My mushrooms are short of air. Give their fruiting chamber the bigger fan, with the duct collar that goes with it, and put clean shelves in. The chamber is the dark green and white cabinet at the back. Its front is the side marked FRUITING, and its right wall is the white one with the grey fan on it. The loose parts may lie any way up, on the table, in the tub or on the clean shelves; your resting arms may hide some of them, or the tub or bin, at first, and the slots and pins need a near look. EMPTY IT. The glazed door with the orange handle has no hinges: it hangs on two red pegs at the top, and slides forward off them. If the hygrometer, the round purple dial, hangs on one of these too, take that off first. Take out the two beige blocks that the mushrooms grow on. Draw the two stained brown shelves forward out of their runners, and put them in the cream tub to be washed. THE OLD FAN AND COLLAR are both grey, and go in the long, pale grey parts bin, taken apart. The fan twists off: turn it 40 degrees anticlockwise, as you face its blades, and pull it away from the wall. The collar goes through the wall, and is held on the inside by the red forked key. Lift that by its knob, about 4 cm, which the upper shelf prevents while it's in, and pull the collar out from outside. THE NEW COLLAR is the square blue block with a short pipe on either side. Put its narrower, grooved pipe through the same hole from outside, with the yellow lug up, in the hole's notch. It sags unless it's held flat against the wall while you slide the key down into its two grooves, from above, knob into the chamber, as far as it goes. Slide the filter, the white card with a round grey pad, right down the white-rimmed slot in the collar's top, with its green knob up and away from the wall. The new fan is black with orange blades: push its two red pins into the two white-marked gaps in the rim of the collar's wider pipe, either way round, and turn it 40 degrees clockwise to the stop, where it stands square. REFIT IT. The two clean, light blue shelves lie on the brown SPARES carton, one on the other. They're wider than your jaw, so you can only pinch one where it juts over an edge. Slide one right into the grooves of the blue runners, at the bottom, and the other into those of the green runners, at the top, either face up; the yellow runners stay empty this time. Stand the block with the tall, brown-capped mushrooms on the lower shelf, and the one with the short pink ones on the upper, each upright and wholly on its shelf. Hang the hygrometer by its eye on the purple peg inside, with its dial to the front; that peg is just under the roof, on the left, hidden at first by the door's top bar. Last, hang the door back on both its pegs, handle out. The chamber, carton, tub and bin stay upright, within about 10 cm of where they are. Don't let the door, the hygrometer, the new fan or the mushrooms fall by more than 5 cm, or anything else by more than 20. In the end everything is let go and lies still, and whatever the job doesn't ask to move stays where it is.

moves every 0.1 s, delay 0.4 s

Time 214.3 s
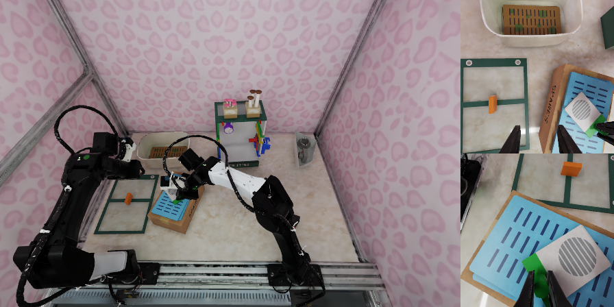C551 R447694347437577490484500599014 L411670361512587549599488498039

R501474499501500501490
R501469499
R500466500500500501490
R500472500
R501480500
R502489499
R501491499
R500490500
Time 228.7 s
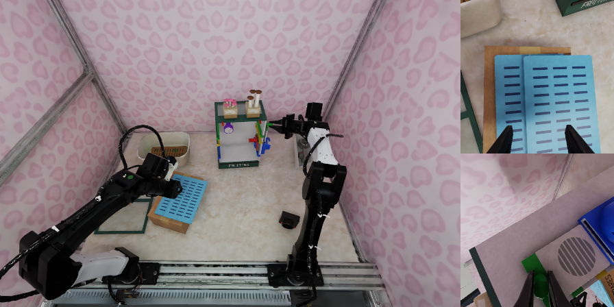C551 R545660421420532550502585448014 L445686353525586544595488470056

L500502500
L500502500
L500502500
L500502500
L500502500
L500502499
L500502499
L500502500
L500502500
L500502500
L500502500
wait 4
R500502500
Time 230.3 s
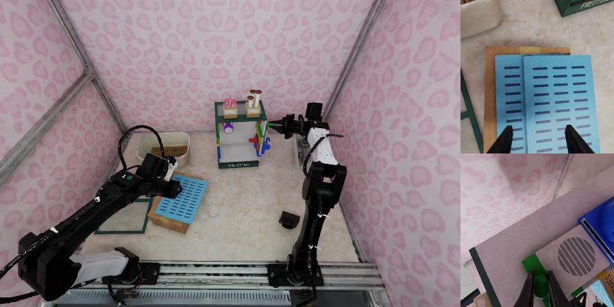C551 R545660421420532550502585448014 L445686353525586544595488470056

R500505500
R500508500
R500510500
R500509501
R500507502
R500510501
R500512501
R500514500
R500514500
R498513500
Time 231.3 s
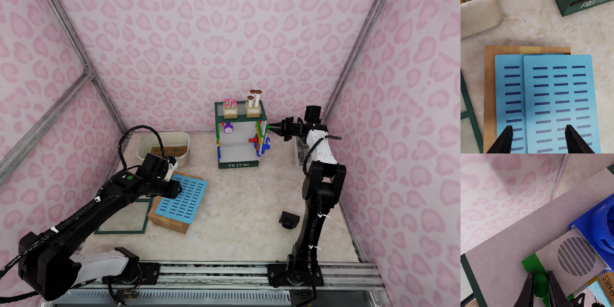C551 R545664421420533550502585447014 L445686353525586544595488470056

R496512501503500500490
R496513501
R497512502
R498509502
R498508502
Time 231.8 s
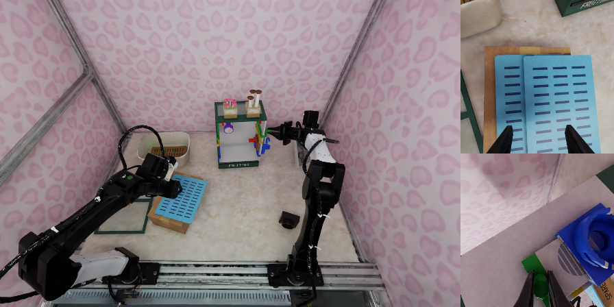C551 R545671421420533550502585447014 L445686353525586544595488470056

R498508502
R498508502
R498509502
R498510503
R498509503
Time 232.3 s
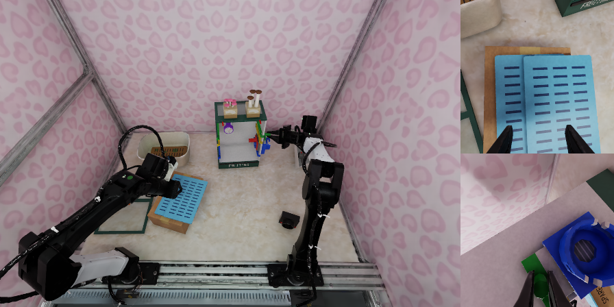C551 R545676421420532550502585448014 L445686353525586544595488470056

R498507503
R498506502
R498506502
R498506502
R498505502
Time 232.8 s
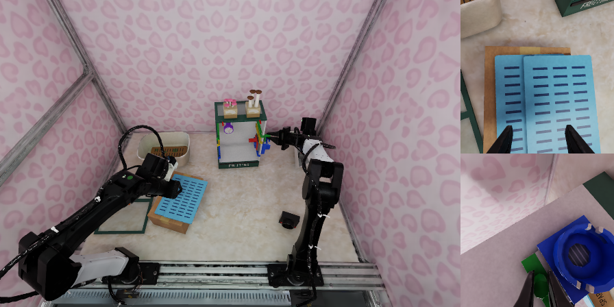C551 R545678421420532551502586448014 L445686353525586544595488470056

R498504502
R498504502
R498504502
R498501502
R498498502
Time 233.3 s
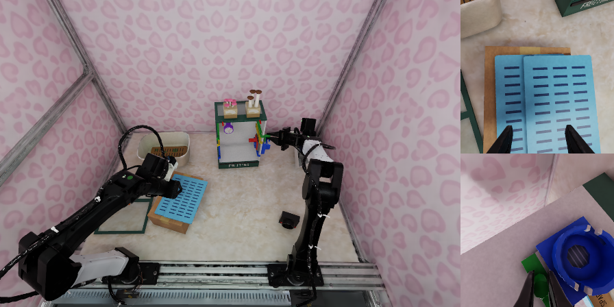C551 R545679421420531551501586449014 L445686353525586544595488470056

R498498502501500499514
R498498502501500499512
R498498502501500499510
hold
R502500501
R502500500
R513482493501500500500
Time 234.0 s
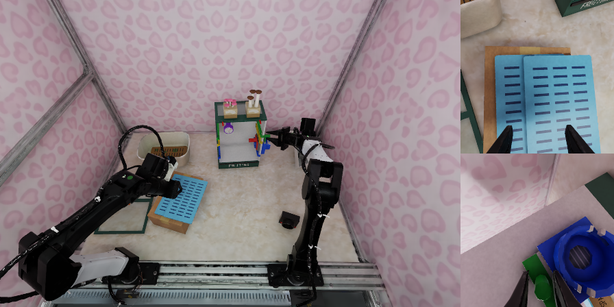C551 R544678422420531551502587450026 L445686353525586544595488470056

R525464486503501499500
R529464476504500494500
R532465467505499489500
R520476457505496483500
R510490452503494478500
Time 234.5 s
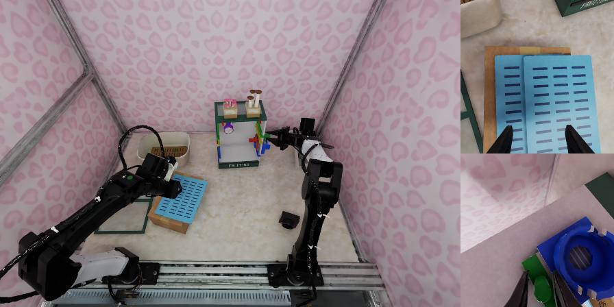C551 R545678422420532551502586449026 L445686353525586544595488470056

R506499451502492475505
R506506451501491473505
R506510452500490473500
R505511452500489472500
R505510453499487473500
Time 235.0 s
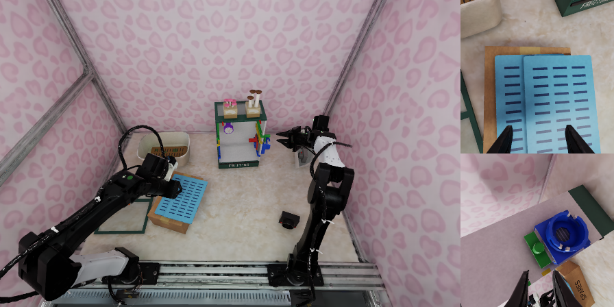C551 R555673412426543552518587453027 L445686353525586544595488470056

R504508453499486473500
R503507454498484474505
R504507453498483474505
R505507454497482475500
R505507454497482476500
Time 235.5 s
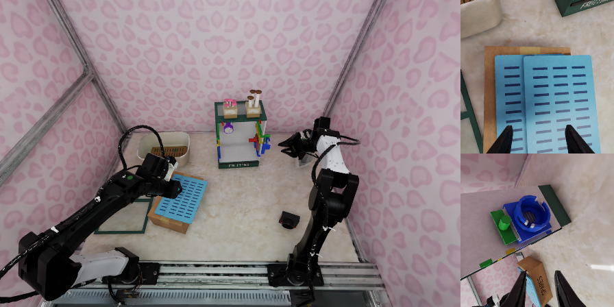C551 R557677399438565544551576459030 L445686353525586544595488470056

R506507454496482476500
R506507454495481477500
R507505455495481477505
R508505456494480478505
R509505456493480479500
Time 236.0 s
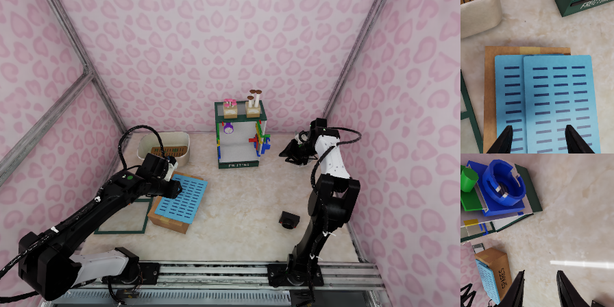C551 R559681387454582533579555472035 L445686353525586544595488470056

R509505456493480479500
R509505456492479480500
R509505456492479480500
R510504458491479480500
R510504457490479481500
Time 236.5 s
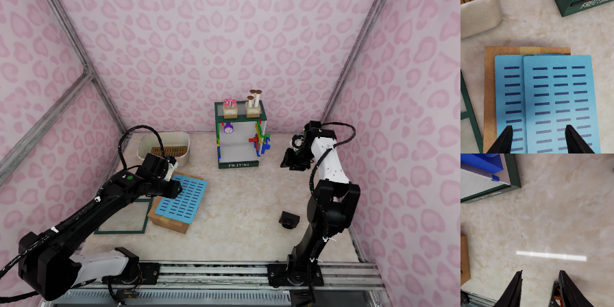C551 R561684376472594521595530492039 L445686353525586544595488470056

R511503458490478481506
R511503457490478481506
R512502457489478482500
R512502458489478482500
R512502459488479482500
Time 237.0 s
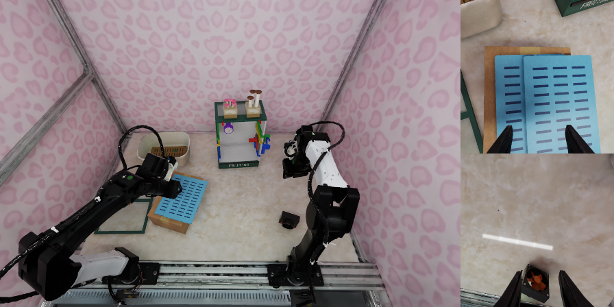C551 R563687366491599509598507517040 L445686353525586544595488470056

R512502459487479482500
R512501460486478482500
R513501460486478482500
R514501459486478483500
R515500459485479483500
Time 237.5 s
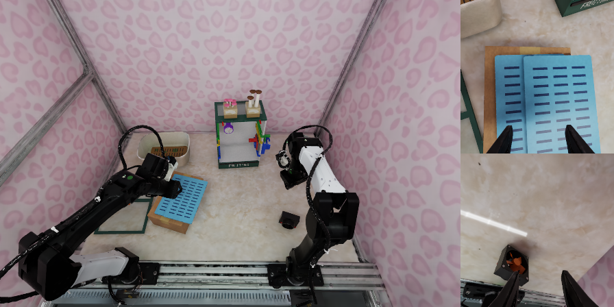C551 R565690356510599501589490544045 L445686353525586544595488470056

R515499460485479483505
R515499461484479482505
R515501461483479482500
R516501462482479482500
R517501462482479483500
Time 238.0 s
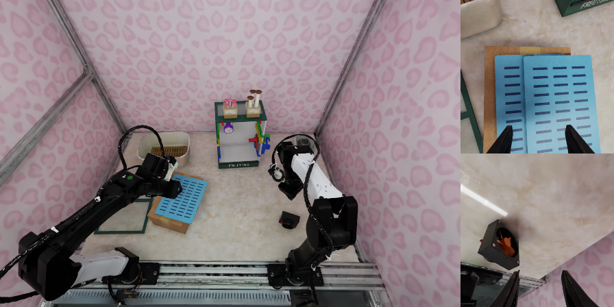C551 R567692347529596496570482569046 L445686353525586544595488470056

R517500463482480483500
R515497469485486486500
R513498475486491489500
R513500477486495491500
R512503476485497492500
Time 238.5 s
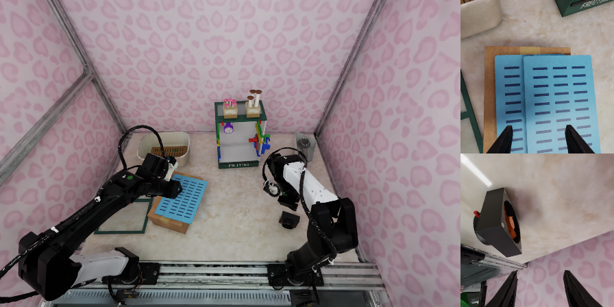C551 R569696339547588492545484588049 L445686353525586544595488470056

R511504476484498492500
R510504477484498492500
R509503477485498492500
R509503476484498492500
R510500477486498493500
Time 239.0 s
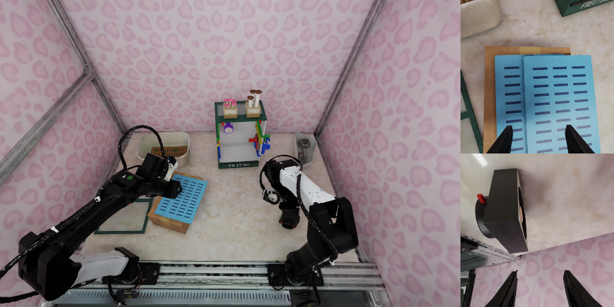C551 R570698336554584490535489593049 L445686353525586544595488470056

R510497479488499493500
R510495480490499494500
R509494481490499494500
R509494481490499494500
R509494481490499494500
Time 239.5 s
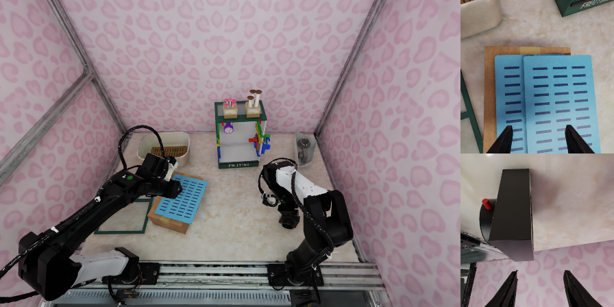C551 R570701334556581484534495594049 L445686353525586544595488470056

R509494482491500495500
R507494485493500496500
R505495489495500497500
R503497493497500499500
R501498496
hold
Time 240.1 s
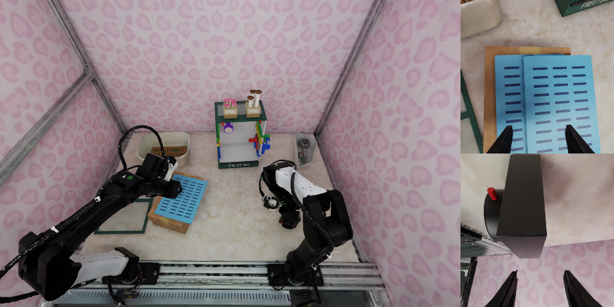C551 R571701331559579481532499595049 L445686353525586544595488470056

hold
hold
hold
R500507500502502501500
R500512500503504501500
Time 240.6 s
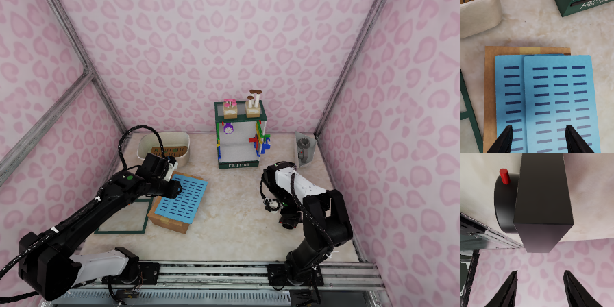C551 R572700329561576478532502595049 L445686353525586544595488470056

R500514502504505502500
R498515505505504502500
R498515505505504502500
R498516504504503502500
R498515505504503502500
R497512506504503502500
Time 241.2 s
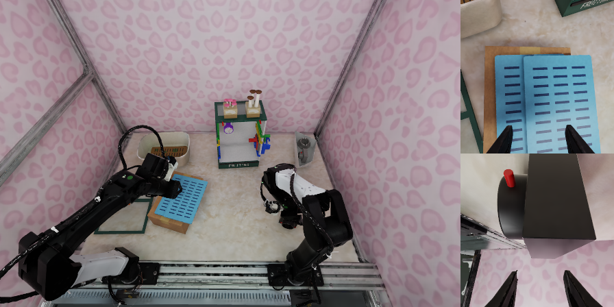C551 R573702328561576477533502594049 L445686353525586544595488470056

R497512506503502502490
R496514505502501502490
R497513504501501501495
R497511505
R497508505
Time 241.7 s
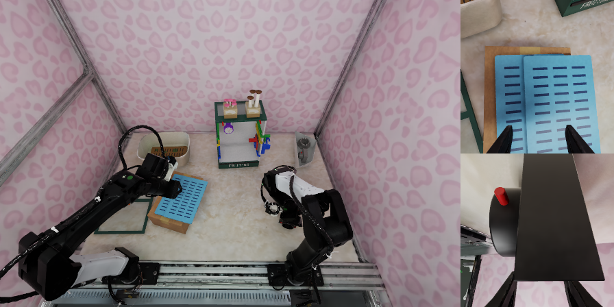C551 R573705327560576478535500594047 L445686353525586544595488470056

R497507505
R497506504
R497506504
R498505503
R498504502
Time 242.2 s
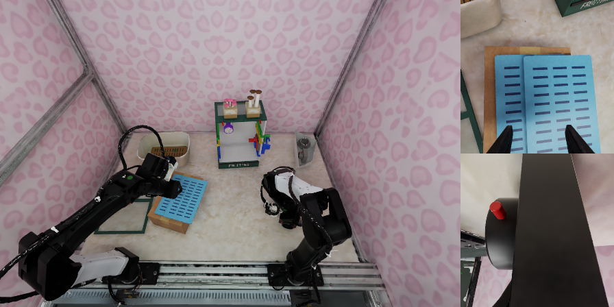C551 R573707327561576477535500594040 L445686353525586544595488470056

R498502501
hold
hold
hold
hold
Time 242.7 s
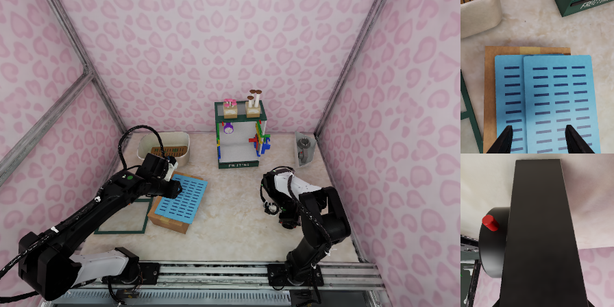C551 R573708329560577478536499593040 L445686353525586544595488470056

R500500500500500500460
R500499500500500500460
R501499500500500500476
R501499500500500500476
R500499500500500500476
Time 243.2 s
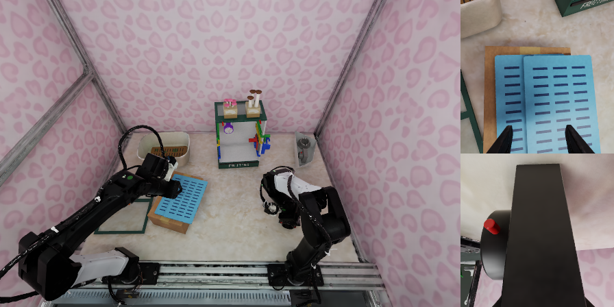C551 R572709328559577478536499593032 L445686353525586544595488470056

R500492501501500501490
R501484502503500501490
R501479502
R501475502
R501480501
R502486499
R502490498
R502491499
R502491500
